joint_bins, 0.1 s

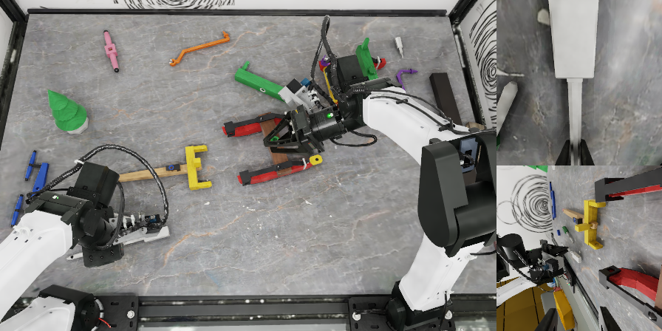R joints 15 112 74 -43 -64 12, 319 -59 123, -17 89 -43, 4 -43 -90, 35. L joints -14 69 29 -51 1 61, 141 265 21, -1 -2 -100, -97 -26 2, 7. Camera -7 5 853, 36 -2 -93, -1 -100 2

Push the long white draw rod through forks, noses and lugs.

132 128 147 107 128 157 99 122 122 134 139 132 118 0
